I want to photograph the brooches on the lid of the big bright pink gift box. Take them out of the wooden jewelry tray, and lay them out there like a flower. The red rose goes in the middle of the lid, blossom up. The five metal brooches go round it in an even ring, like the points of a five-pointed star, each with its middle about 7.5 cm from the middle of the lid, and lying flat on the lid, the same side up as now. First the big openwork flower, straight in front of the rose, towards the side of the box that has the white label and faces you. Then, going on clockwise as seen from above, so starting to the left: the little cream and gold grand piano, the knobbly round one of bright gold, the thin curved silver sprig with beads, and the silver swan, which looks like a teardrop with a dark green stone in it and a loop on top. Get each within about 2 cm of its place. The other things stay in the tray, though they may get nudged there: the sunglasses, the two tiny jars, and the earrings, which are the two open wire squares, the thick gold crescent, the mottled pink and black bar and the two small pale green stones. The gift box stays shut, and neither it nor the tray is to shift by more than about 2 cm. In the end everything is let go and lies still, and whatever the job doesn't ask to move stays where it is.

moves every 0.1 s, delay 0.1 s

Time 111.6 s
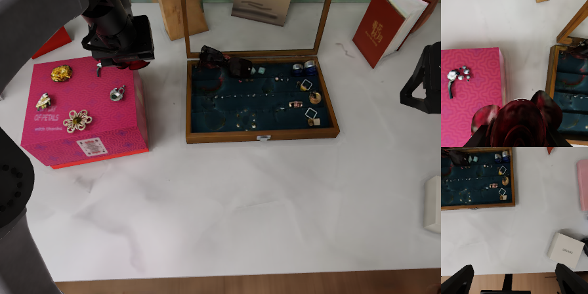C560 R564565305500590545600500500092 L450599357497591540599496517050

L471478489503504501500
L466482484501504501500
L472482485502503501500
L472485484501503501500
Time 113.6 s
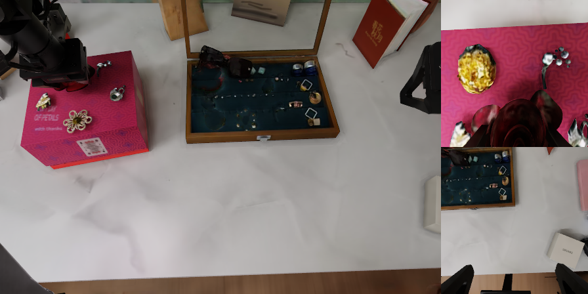C560 R564565305500590545600500500092 L423606349496596529599500516049

L502509492494501499500
L502507492495501499500
L502507492495501499500
L502507492495501499500
L502507492495501499500
L502506493495501499500
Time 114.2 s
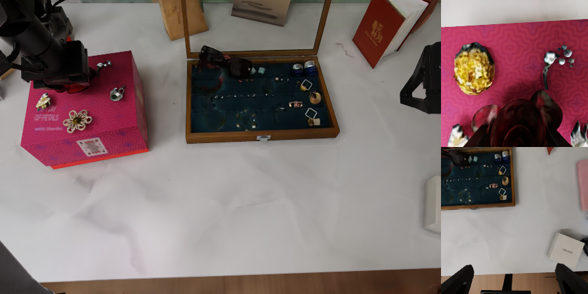C560 R564565305500590545600500500092 L423608348496596528599500516049

L502504494496501499500
L501502497
hold
L500497501
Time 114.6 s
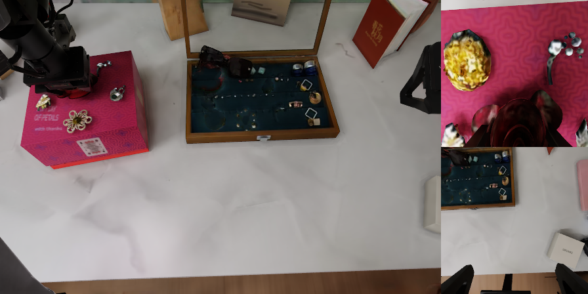C560 R564565305500590545600500500092 L423610346497597523599500515049

L500497502
L500497502
L500497502
L500497502
L500497502
L499497502
L499497502
L500498502
L500498501
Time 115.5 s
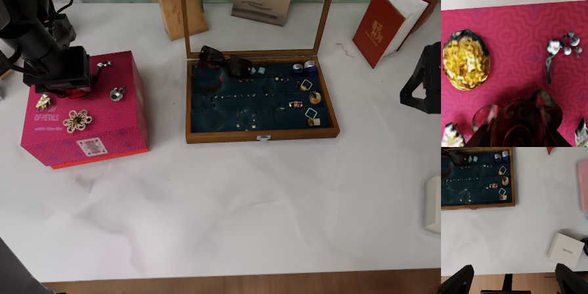C560 R564565305500590545600500500092 L423609346497597523599499515049

hold
hold
L500499501501500500526
L500499501501500500526
L500499501501500500514
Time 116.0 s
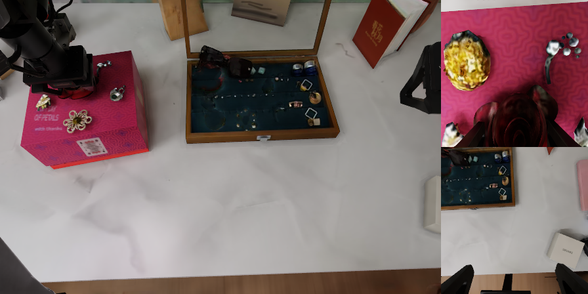C560 R564565305500590545600500500092 L423609347497597523599499515068

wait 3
L499491507504500500500
L498482513507500501500
L499471506506500501500
L500463498504500501500
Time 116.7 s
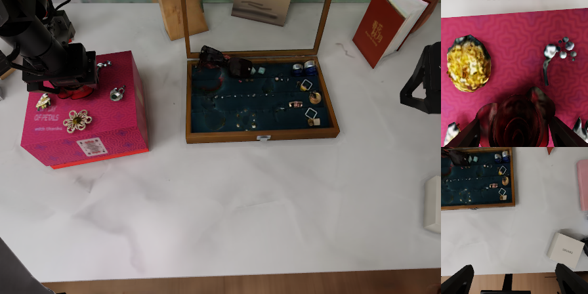C560 R564565305500590545600500500092 L423606349497596527599499514075

L502456481
L504449467497500500500
L505443457497500500500
L506440452497500500500
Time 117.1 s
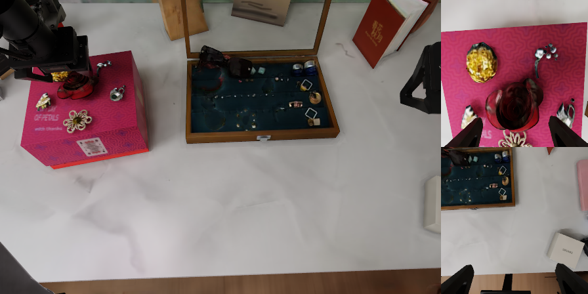C560 R564565305500590545600500500092 L424597346497596527599499515075

L507448448496500500500
L507457447495500499500
L505473460495500499500
L503485472496500500500
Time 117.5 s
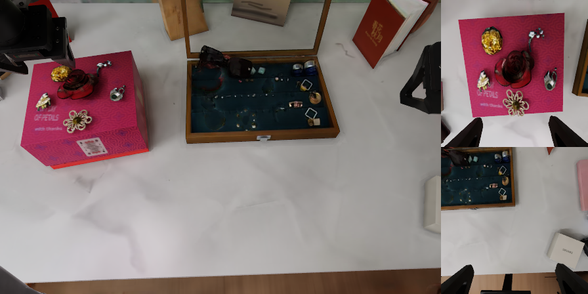C560 R564565305500590545600500500092 L425581334497596526599499515075

L501492483
L501494488
L501494490
L501493490
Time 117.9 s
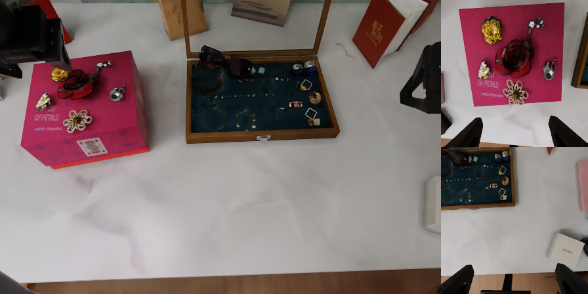C560 R564565305500590545600500500092 L425581332497597524599499515075

L500493492
L500494494
L500497497
hold
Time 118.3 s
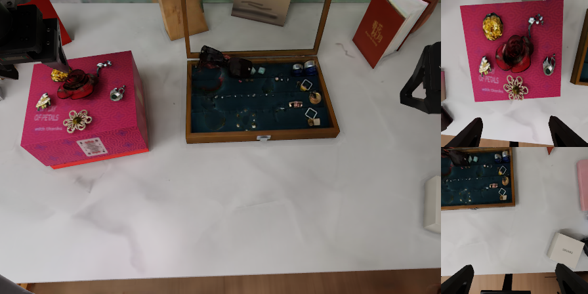C560 R564565305500590545600500500092 L426579330497597524599499515075

hold
L499502501
hold
hold
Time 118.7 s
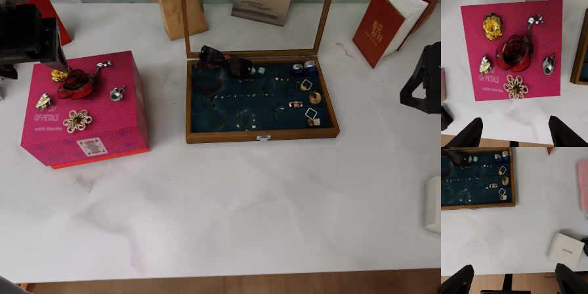C560 R564565305500590545600500500092 L426579330497597525599499515075

hold
hold
hold
hold
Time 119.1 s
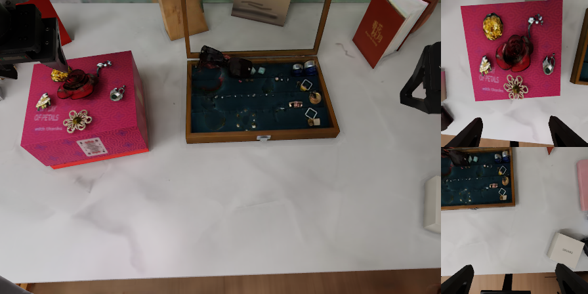C560 R564565305500590545600500500092 L426579330497597525599499515075

hold
hold
hold
hold
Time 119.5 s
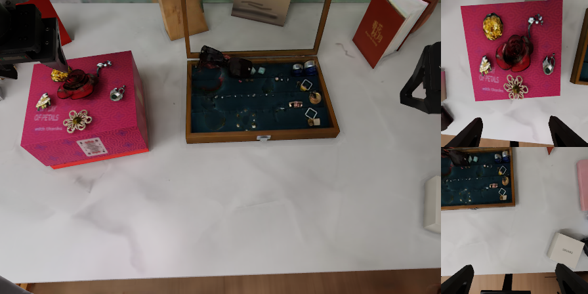C560 R564565305500590545600500500092 L426579330497597525599499515075

done
